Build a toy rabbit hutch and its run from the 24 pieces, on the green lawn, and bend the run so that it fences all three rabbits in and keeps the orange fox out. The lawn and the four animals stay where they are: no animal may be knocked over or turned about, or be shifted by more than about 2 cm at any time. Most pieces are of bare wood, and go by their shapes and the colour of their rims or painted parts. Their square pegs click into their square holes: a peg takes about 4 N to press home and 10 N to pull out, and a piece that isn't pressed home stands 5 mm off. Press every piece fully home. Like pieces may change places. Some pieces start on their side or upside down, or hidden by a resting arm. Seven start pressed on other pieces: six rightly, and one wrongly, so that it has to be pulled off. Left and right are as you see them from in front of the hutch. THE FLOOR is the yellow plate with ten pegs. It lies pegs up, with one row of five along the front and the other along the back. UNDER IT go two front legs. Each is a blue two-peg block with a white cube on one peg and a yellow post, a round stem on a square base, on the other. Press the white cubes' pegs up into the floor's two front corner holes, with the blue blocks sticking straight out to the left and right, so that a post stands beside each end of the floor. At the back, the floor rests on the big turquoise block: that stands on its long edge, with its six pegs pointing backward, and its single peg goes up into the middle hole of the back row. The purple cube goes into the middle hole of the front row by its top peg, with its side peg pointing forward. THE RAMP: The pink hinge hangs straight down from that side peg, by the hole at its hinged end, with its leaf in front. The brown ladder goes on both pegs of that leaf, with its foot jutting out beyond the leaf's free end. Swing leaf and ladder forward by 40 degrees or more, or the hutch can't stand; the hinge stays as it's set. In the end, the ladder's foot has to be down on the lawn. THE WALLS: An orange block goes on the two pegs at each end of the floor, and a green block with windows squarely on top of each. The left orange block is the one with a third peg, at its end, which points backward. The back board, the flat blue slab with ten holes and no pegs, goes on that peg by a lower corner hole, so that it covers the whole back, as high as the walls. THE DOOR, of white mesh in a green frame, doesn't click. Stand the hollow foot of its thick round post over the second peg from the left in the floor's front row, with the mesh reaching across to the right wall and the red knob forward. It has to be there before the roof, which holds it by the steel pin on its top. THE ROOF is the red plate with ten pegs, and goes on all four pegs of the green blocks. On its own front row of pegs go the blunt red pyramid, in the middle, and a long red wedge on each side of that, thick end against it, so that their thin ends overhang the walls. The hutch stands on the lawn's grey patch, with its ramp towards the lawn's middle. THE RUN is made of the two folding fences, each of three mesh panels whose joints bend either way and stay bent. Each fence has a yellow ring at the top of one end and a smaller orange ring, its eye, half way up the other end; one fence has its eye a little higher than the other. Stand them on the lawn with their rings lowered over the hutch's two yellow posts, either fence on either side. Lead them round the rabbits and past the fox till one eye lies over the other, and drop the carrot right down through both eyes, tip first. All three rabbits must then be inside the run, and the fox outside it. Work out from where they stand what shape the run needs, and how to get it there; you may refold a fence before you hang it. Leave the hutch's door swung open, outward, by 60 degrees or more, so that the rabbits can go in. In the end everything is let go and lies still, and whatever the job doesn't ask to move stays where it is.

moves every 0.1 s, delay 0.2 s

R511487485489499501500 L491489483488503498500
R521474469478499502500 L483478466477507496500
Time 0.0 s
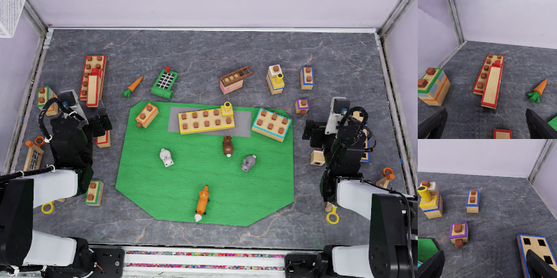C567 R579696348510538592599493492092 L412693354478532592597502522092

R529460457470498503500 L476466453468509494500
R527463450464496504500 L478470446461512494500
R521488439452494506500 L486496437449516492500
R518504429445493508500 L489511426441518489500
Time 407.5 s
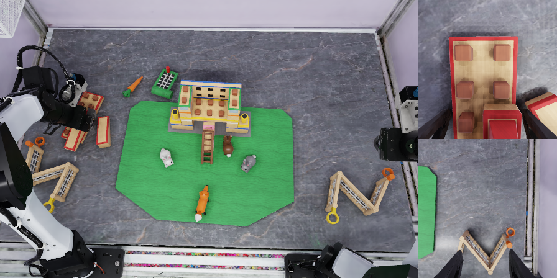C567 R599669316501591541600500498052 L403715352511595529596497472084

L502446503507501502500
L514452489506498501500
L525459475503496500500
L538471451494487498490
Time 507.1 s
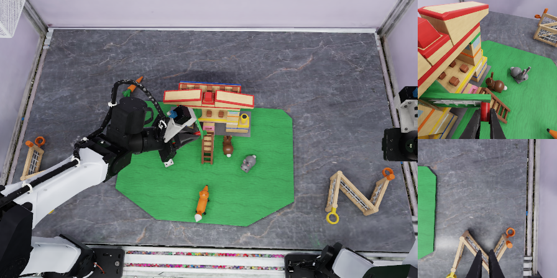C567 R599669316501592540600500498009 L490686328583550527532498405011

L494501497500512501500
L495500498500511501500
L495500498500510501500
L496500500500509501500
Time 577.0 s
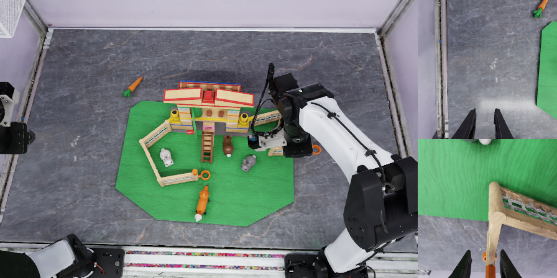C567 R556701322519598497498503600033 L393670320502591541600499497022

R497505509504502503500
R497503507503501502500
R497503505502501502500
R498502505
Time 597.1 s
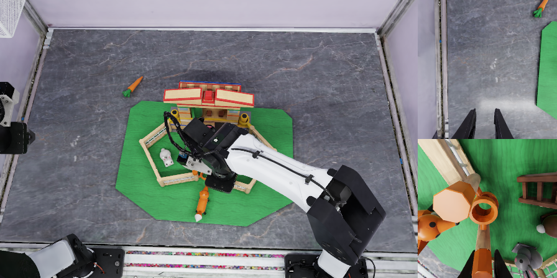C567 R508704304502600500532499595021 L393670320502591541600499497022

R497501500500500501494
R497501500
R498500501
R498500501
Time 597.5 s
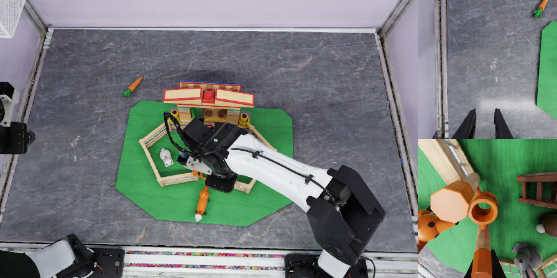C567 R508704304502600500532499595011 L393670320502591541600499497022

R498500501500500501510
R498500500500500501510
R499500500500500501506
hold
hold
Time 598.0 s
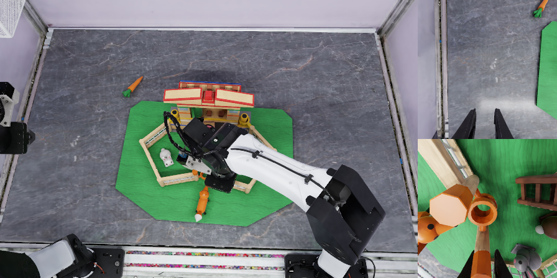C567 R508704304501600501532499595021 L393670320502591541600499497022

hold
R505487495498500498500 L508482491494500497500
R510475491496500496500 L515464481489501494500
R504464496498500498500 L511436500495502498500
R495455503502500503500 L508423518502503502500
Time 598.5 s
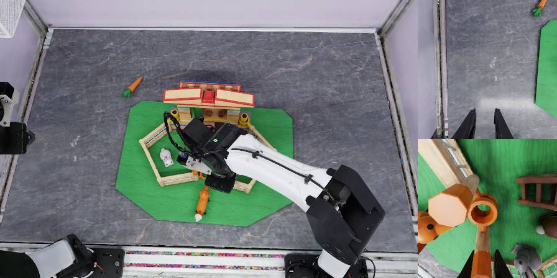C567 R509703303503600499532500595021 L394665319503592539600498498022

R508459506503505505500 L516429530507506504500
R526466505502511506500 L525439533509507505500
R553468506502521508500 L536459538507510503506
R570471508503528509500 L541471548505512502506
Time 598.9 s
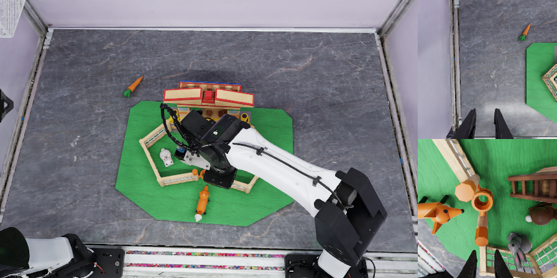C567 R509694305500600501535499594021 L397638330501587550599505491022

R578472508505532510500 L542494558501513501507
R576472510506532511500 L542511563498513501500
R573474510507531511500 L540530560494512501505
R572476511508530511500 L538538559493511501500
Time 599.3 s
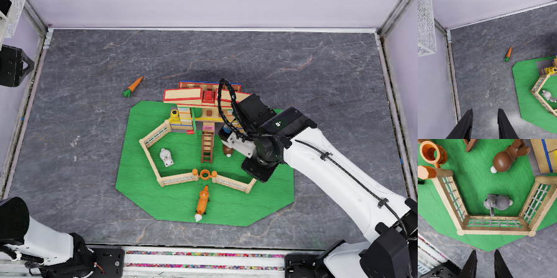C567 R532687308494600506561499579021 L411630345507583555597508476030

R572478509509529510500 L535545556494511501500
R571478509509527509500 L533549556495510502500
R571477509511526507500 L530557550495510502505
R572477511511526505500 L528560548496510503505
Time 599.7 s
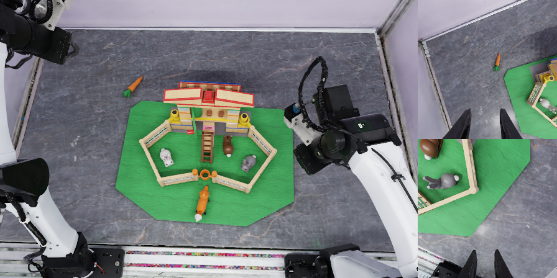C567 R562679311490597520590500544021 L426647364515589543592504461034

R568476512512524503500 L525566542495510503500
R565473515514522502500 L522573538493509503500
R554472518515517500500 L519577537495508502500
R546475519514514499500 L517579536497507502500
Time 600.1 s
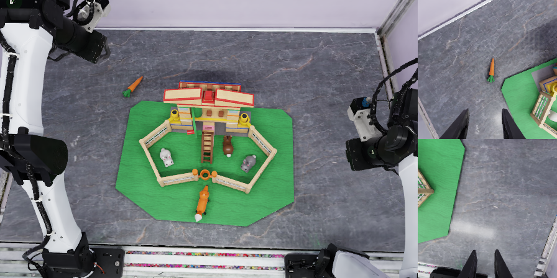C567 R585676311494596528599502514021 L433664375517592536588502453038

R526481516511507499500 L513571527500505502500
R512484513509502499500 L511561522502504501500
R503486511507499499500 L508550513503503501500
R502486510506498499500 L507541511503503501500
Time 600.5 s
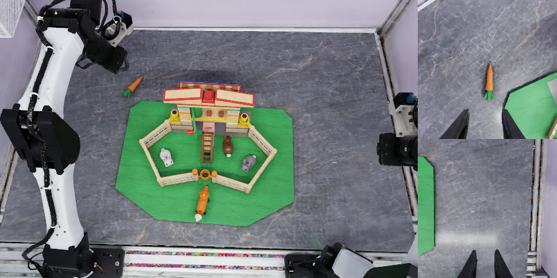C567 R598673313500593536600502496021 L438691381517595526586499448038

R503486509506498499500 L506536507502503501500
R503487509506499498500 L507530506501503501500
R502489507505499498500 L506522505
R501493504503499499500 L506516503
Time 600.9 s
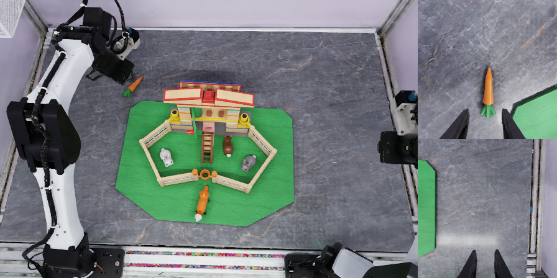C567 R599671315500593538600502497021 L438702382517595526585499448038

R500495502 L506513502
R500496501 L505512500
L505512500
L505512499
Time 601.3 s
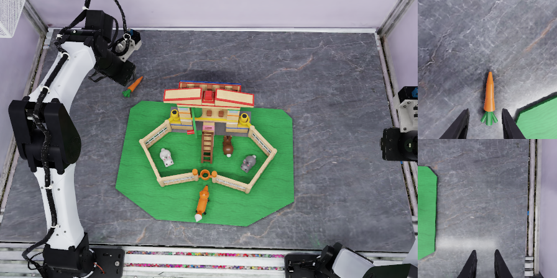C567 R599670316500592540600501498021 L438703383517595527585500448038

L505511499
L503508498
L500504499
hold
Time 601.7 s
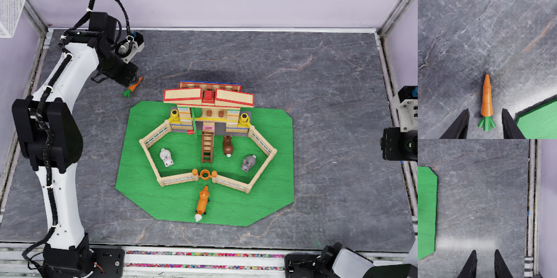C567 R599669316500591540600501498021 L440706383517595526584500446038

L498499501
L499499501
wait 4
L499504501
L500510502499502500500
L501518503
L502525504
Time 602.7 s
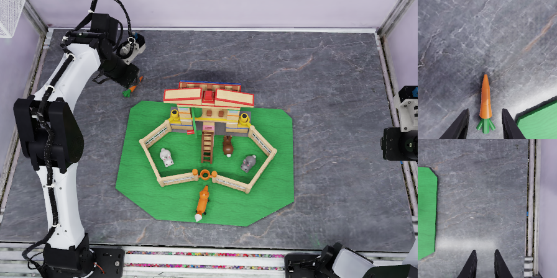C567 R599669316500591541600501498021 L440707383517595526584500445038

L502520504
L502514504
L501507502
L501504502
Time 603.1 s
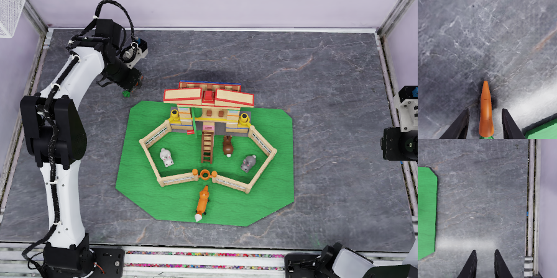C567 R599669316500591541600501498021 L440714383516596524583500445038

L501503500
L501503499
L501503499
L501503498
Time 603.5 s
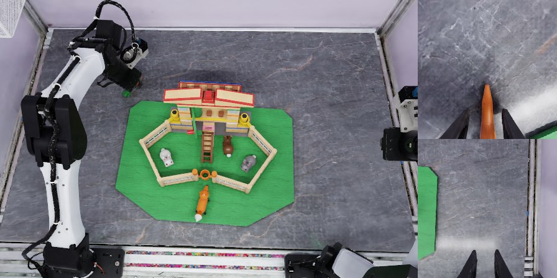C567 R599669316500591540600501498021 L440714384516595525583500445038

L501503498
L501502498
hold
hold
hold
